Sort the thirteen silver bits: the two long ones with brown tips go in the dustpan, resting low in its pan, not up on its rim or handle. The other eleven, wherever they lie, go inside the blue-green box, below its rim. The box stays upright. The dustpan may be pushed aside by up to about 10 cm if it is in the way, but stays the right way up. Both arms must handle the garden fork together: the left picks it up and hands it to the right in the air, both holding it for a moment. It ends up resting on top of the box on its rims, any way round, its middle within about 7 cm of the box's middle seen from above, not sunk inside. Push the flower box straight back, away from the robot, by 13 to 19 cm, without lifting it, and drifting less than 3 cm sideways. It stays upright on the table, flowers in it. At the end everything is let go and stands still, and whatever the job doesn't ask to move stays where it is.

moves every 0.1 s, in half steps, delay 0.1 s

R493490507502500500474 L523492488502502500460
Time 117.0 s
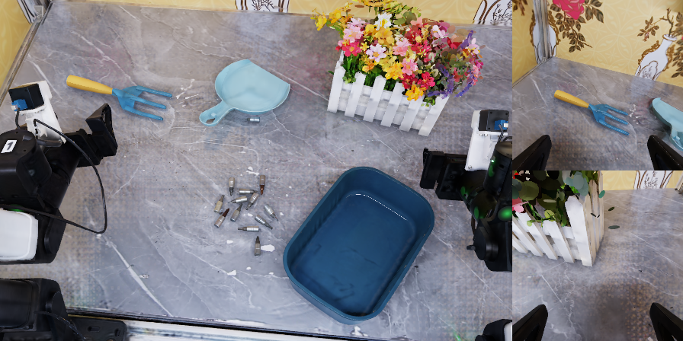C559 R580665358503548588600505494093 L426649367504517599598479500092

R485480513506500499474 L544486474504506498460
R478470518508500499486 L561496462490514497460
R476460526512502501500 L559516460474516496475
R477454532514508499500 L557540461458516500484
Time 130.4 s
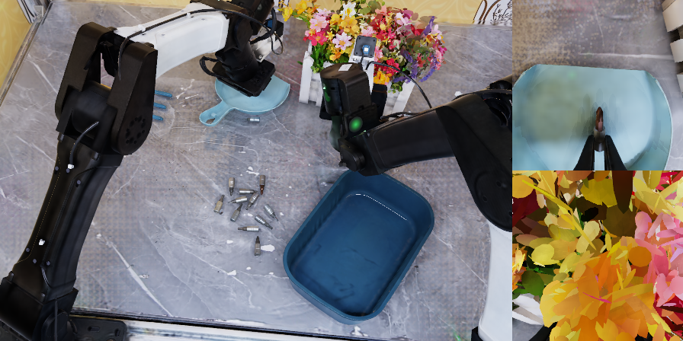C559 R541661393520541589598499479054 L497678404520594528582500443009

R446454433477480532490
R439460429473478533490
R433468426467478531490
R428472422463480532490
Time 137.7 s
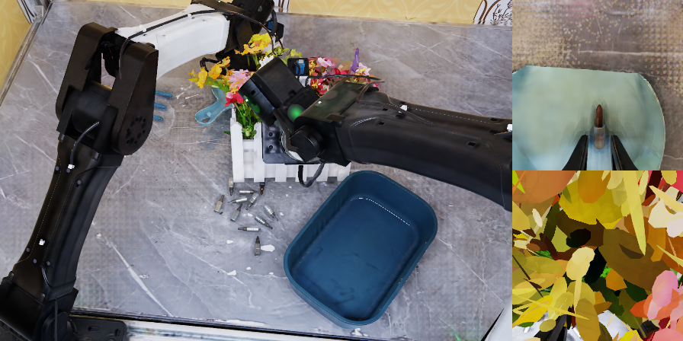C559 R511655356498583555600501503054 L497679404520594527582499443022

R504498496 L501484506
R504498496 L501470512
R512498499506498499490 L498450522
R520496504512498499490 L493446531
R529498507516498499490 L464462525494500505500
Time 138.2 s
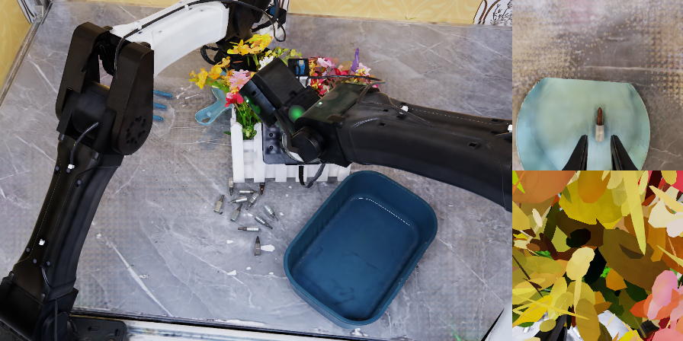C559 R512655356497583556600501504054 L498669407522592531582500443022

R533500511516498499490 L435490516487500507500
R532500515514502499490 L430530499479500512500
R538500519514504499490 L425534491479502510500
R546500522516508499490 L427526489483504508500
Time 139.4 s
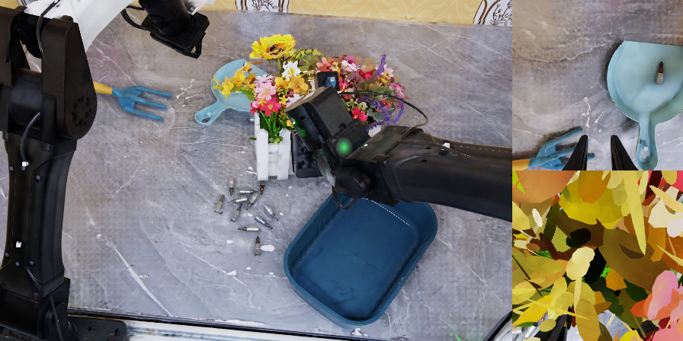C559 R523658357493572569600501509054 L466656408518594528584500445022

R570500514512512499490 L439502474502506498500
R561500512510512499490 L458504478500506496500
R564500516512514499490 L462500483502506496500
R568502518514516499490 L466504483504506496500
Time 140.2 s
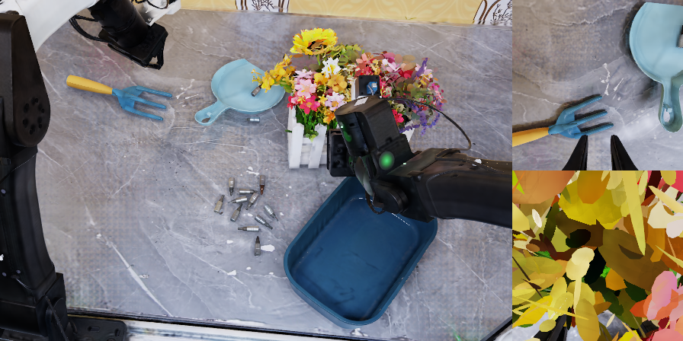C559 R537660362498564577600501502054 L451654401518594528583501445022

R570504538510522497490 L504512500
R568504538508522497490 L504512498
R553502525506520497490 L504512496
R548502524504520498490 L504512496
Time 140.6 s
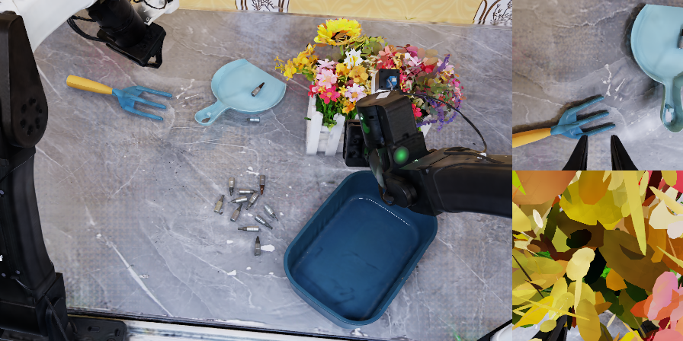C559 R545661368503560580600500496054 L451654401518594529583501444022

R544504524504520498490 L504508498
R549506528504522498490 L502504500
R544506520502520498490
R542506516500520498490
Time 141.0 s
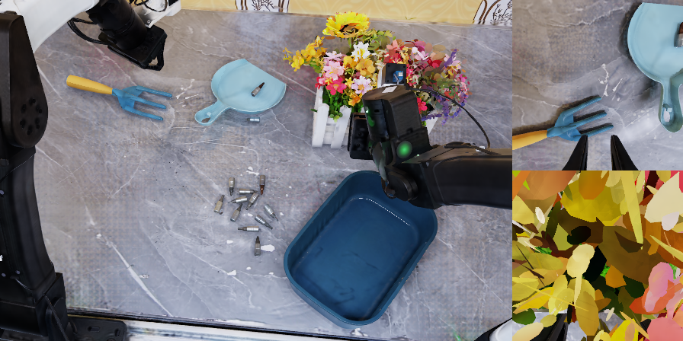C559 R547661371505559581600501493054 L452655401520594528582500443022

R540506514500520498490
R542508516500520498490
R542508516498520498490
R542508514498520498490
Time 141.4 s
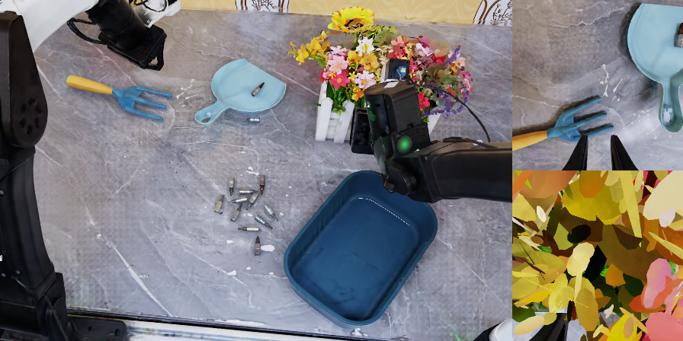C559 R549661374508558581599501490054 L452655401520594528582499443022

R539510512498520498490
R537510507498518498490
R534510501498516498490
R532510499498514498490
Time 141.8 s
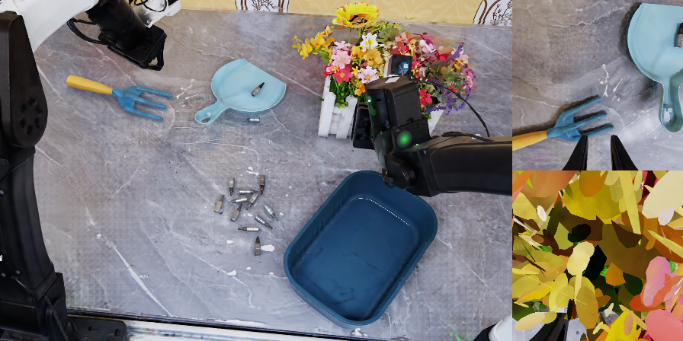C559 R550661376510557581599501488054 L452655401520594528582499443022

R532510499496514498490
R532510499496514498490
R532510499496514498490
R532510499496514498490
R532510499498514498490
R532510497496514498490
R532510499496514498490
R532510497496514498490
R532510497496514498490
R532510497498514498490
R532510497498514498514
R532510497496514498514
R532510497496514498512
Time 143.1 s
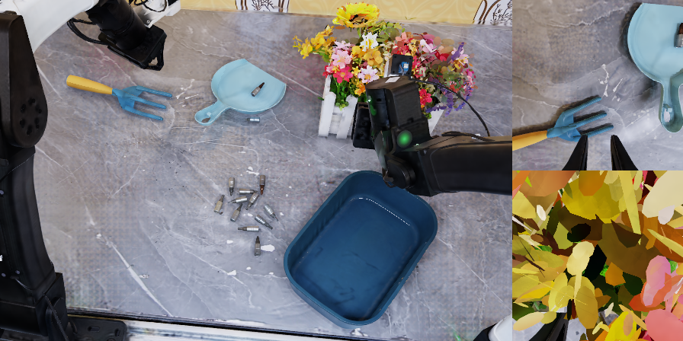C559 R551662376510558581599501487060 L452655401520594528582499443022

R526494504502514500500
R513474513512510501500
R499444530524506504500
R496438547528504503500 L511478491506500499500
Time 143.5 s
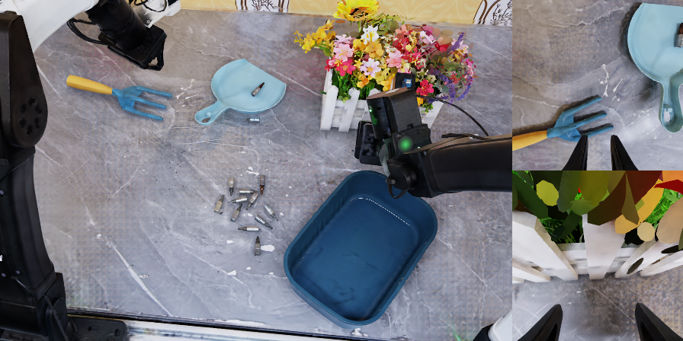C559 R555670371515568572599496483066 L452655401520594528582499443022

R497442557530504501500 L522456480512500499500
R498446562530502501500 L539452466512496497500
R498454566530502499500 L553446465514490495500
R499462570528500499500 L565466464508482495500
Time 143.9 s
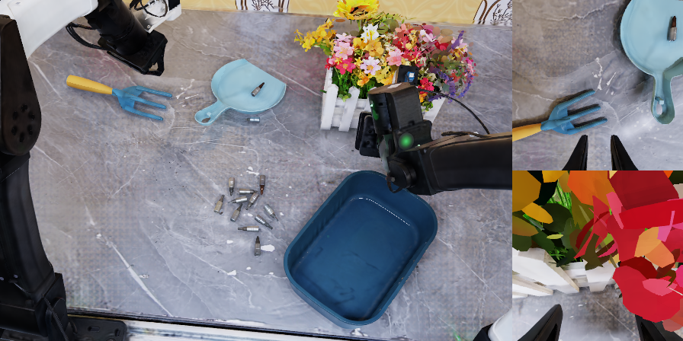C559 R555668375516563576598498481066 L454653396520594529583499444022

R499462574530498497500 L565494460502478496500
R499460580532498497500 L562510456496472498500
R500458582532498497500 L560514454496470498500
R498458583532498497500 L560506456498470498500
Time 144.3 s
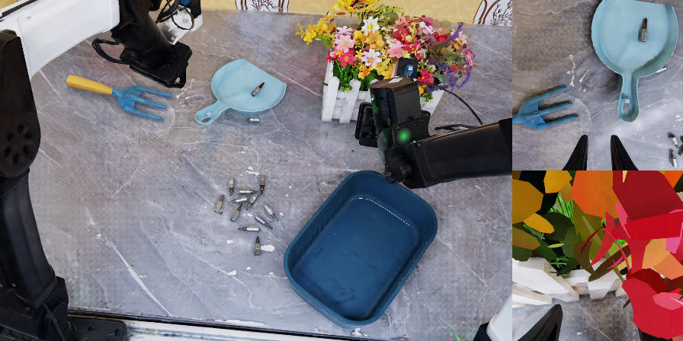C559 R557668382517557580598498481066 L464654387519594527586497449022

R498456583532498497500 L558502458502468496500
R499456580532496497500 L559500460502468496500
R499458580532496495500 L558502458504468498500
R499458578532496495500 L560504458504468498500
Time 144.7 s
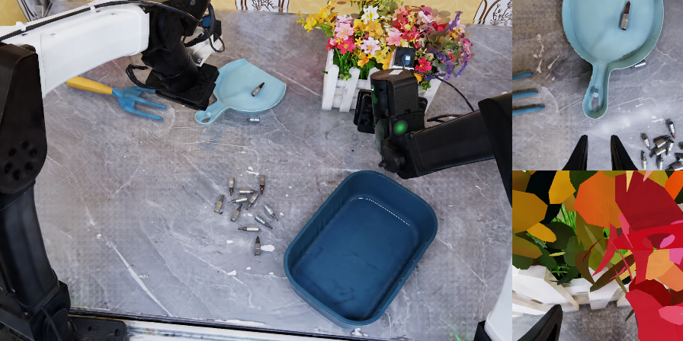C559 R557668391518551584598498480066 L474658378516596525591495459022

R497458579534496495500 L560506456504468498500
R497456579534496497500 L558504458504466498500
R499456578532496497500 L559504460506466497500
R499456578528496499500 L558504458506466497500
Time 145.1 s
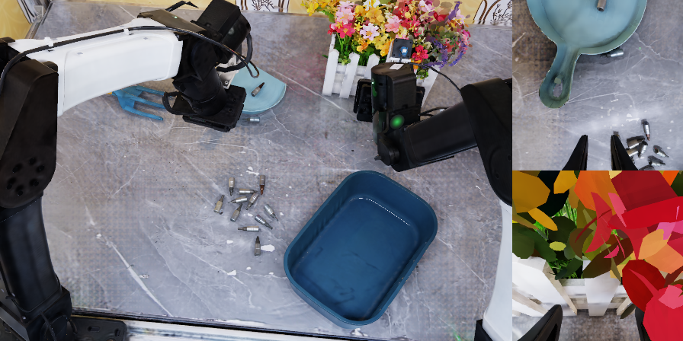C559 R558669398519544588598497480066 L483661370513596524595495468022

R497456577524496500500 L558508458506466497500
R495458575520494500500 L556512457506466497500
R495460575516494501500 L554518457506466499500
R495468571514494499500 L548534459504468502500
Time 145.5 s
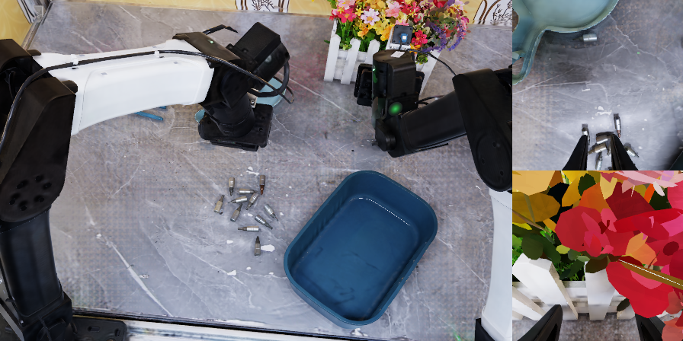C559 R560667409520538590598498479066 L495663360511596526598494480022

R496474567510494499500 L541546466505470506500
R495482549508494499500 L522546480503476506500
R494486543506494499500 L505550491501482508500
R496488539506494497500 L498548500501486508500
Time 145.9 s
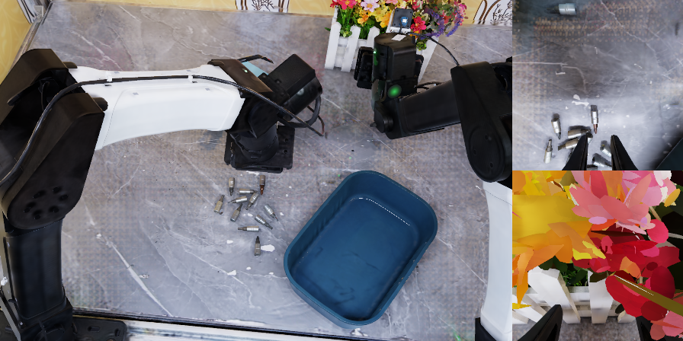C559 R560665416520536591598499479066 L502668354508596527599495489022

R494488541506494497500 L496550502501488510500
R496488539506494497500 L496550500501492510500
R495486529506494499500 L494536501501494508500
R495486529508494499500 L496528500503496508500
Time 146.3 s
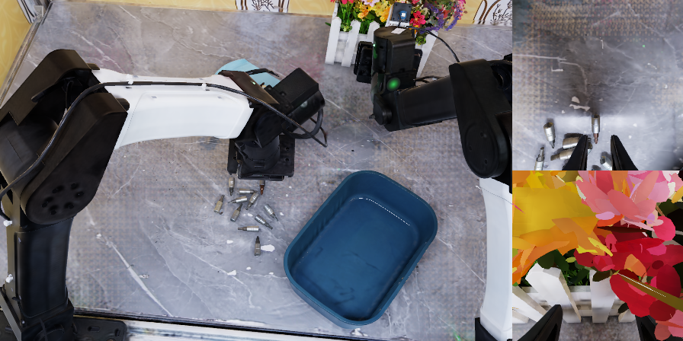C559 R560665420520536591598499479066 L501674354505597526600497494022

R495486529508494499500 L498526502503496506500
R495486535508494499500 L496530500503496508500
R495486535508494497500 L494534499501498508500
R495484533506496497500 L494534497501498510500
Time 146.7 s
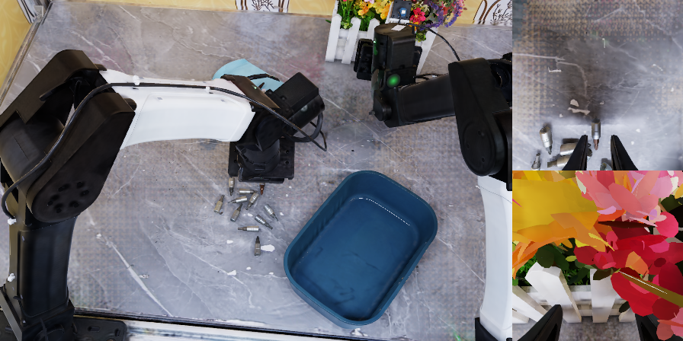C559 R561665422519536591598499480066 L501676354504597526600497495022

R495486533506496497500 L494532499501498508500
R494486527506496499500 L496526498501498508500
R496486520508496499500 L496520498501498508500
R496486516508494499500 L496516498503498508500
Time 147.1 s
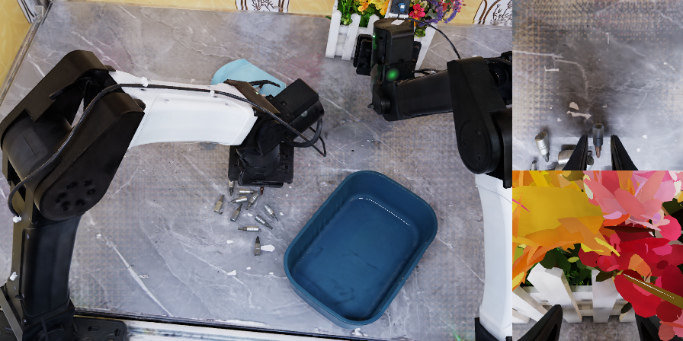C559 R561665425519537591598499480066 L501678353503597525600498495022

R496486516508494499500 L496514500503498506500
R496486516508494499500 L496514500503498506500
R494486517508496497500 L496514498503498506500
R493486515508496499500 L496512498501498506500
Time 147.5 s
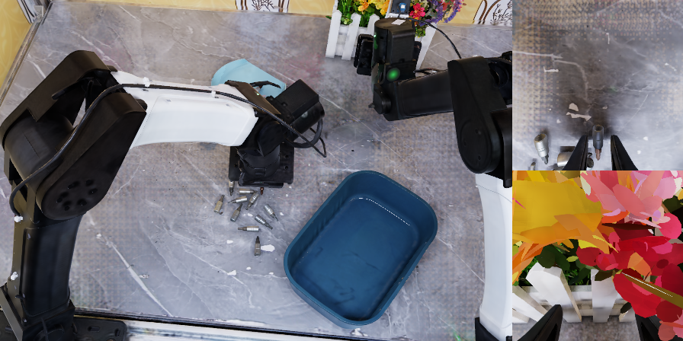C559 R561665425519537591598499480066 L501679354503597525600499495022

R493484513508496499500 L496508498
R495484509506498499500 L498504500
R497486506
R498490504
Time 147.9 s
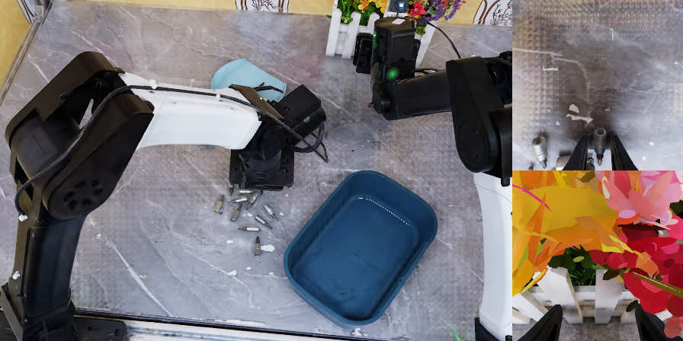C559 R560665426518535592598498482066 L501681353500597526600501496022

R500494500
hold
hold
hold
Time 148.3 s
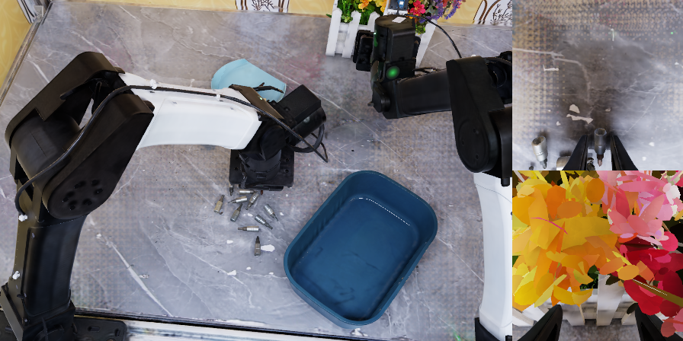C559 R560664427518534593598498482066 L501681353500597526600501496022

L500498500500500500477
L500498500500500500477
L502498502500500500491
L502498500500500500491
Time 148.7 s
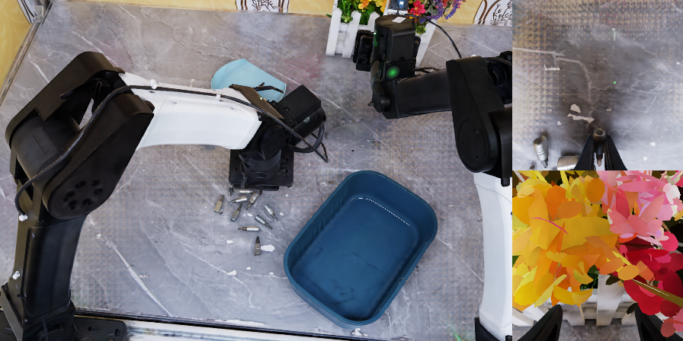C559 R560664427518534593598498482066 L500681353500597526600501496010

L502498502500500500491
R497492492502500502500 L504480502502500498491
R497482484 L507460505505500493491
R496472476504500502500 L509442507507500491491
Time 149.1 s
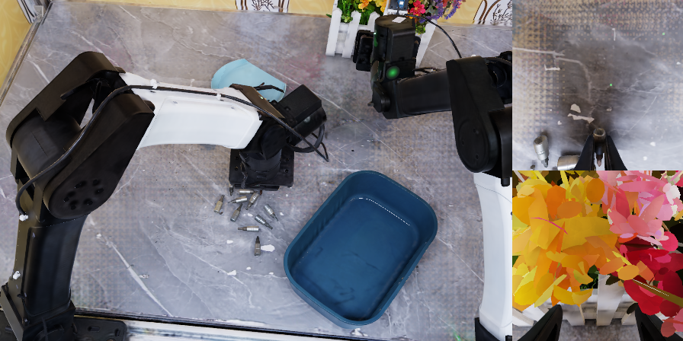C559 R560664427518533593598498482066 L500680353499597525600502496009

R495462470506500501500 L511426507509500489491
R492430461512500503500 L513410511511502487491
R486404455518502504500 L511404511509504485491
R479398444521502506500 L506422522507508487491
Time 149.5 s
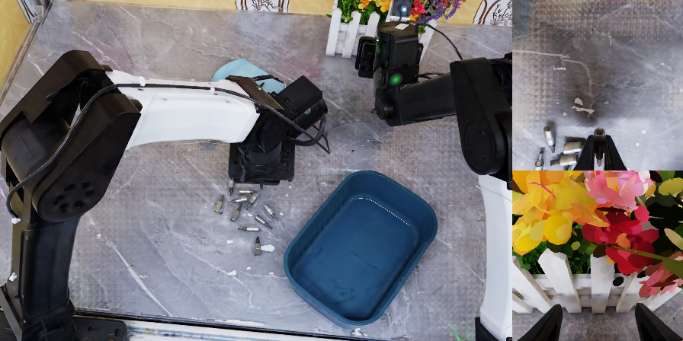C559 R561663422518534592598498482066 L501674354501596527600500496009

R472404436521502506500 L499440530503512492491
R467438427515502507500 L496458539499516494491
R466466419509502505500 L492466545499518492491
R464486415505502506500 L494474545497520492491
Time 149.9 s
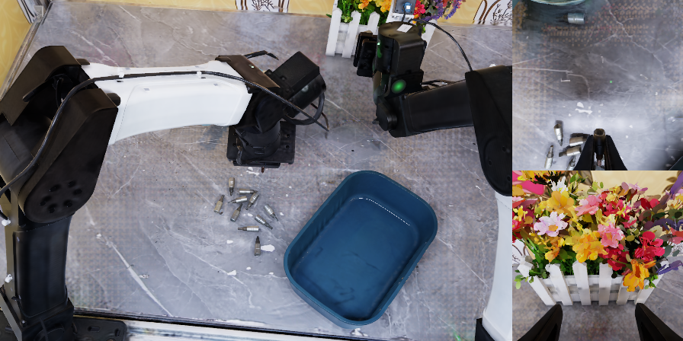C559 R556652413516527595598501483066 L501667358505596528600497493009

R462492415505504506500 L496484541497520494491
R461488421501500508500 L500488542497522494491
R461484425495496511500 L500492542497522494491
R463484431483488516500 L500492542497522494491
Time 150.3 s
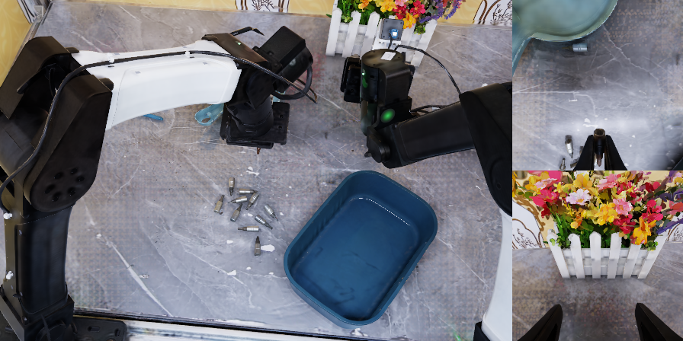C559 R549654400514529595599501485066 L499665365508596528599496486009

R465492431472482519500 L498492542497522494491
R461510429460476520500 L500490542497522492491
R455530424450470519500 L500490544499522492491
R448546416441470516462 L500490544499522492491
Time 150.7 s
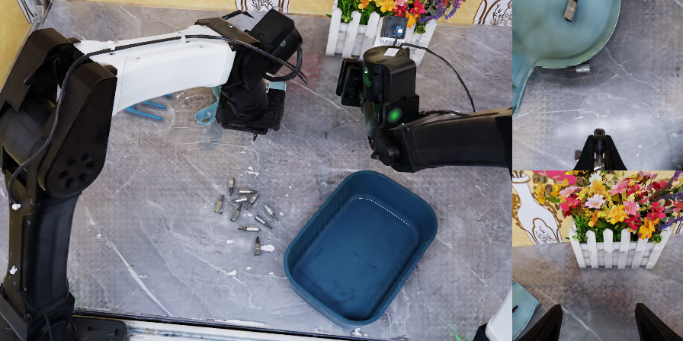C559 R545649392504537593599509492066 L498665372511596526598495479009

R445552411437470514462 L500490544499522492491
R443544411437472512479 L500490544499522492491
R444530413439474512500 L500490544501522492491
R446520413439476512500 L500490544501522492491
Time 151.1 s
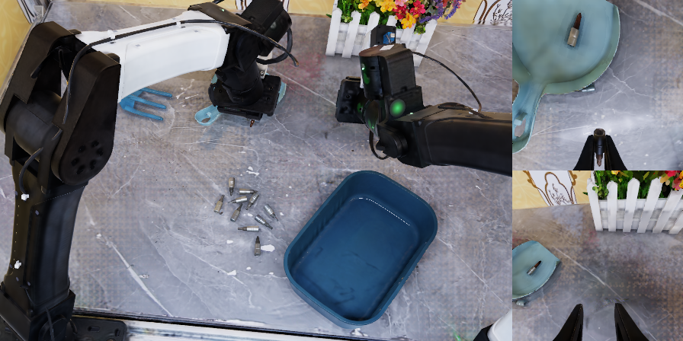C559 R538654383490560580599515502029 L497665379514596525596493472009

R447520409437480510500 L500490542501522492491
R451520404434482506500 L500490544501522492491
R452522398434484502500 L498490544503522492491
R456526396431488496500 L498490544503522492491
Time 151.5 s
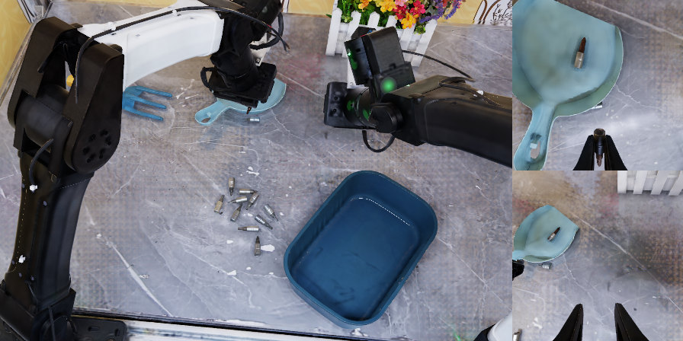C559 R530654374479576561598521507029 L496664386517595525594492466009

R460536391429490493500 L498490544503522490491
R464544389426494487500 L500488546503522490491
R469546384424496483500 L500488544503522490491
R471540382426498479500 L500490544505522489491
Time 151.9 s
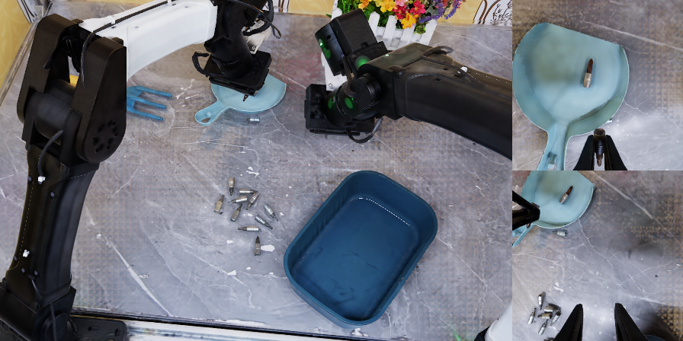C559 R521655365477590538597521507029 L494664394520595524591491459009

R473532384428500477500 L500490542505522489491
R477528382429504472500 L500492544505522489491
R479524379431506468500 L500490546505522489491
R480522377445506471500 L500492546505522489491
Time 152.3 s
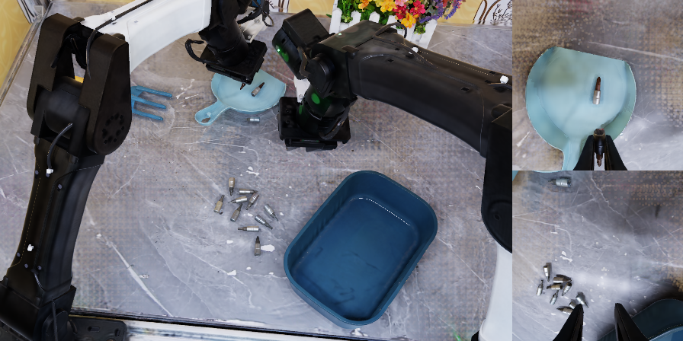C559 R513658355484598512599515504029 L493664400524594525587490452009

R480520373458506478500 L500492544505522491491
R482516373468506485500 L500502538505520491491
R479516381477506488500 L501510532503520492491
R479514387481506490500 L500522520499518492491
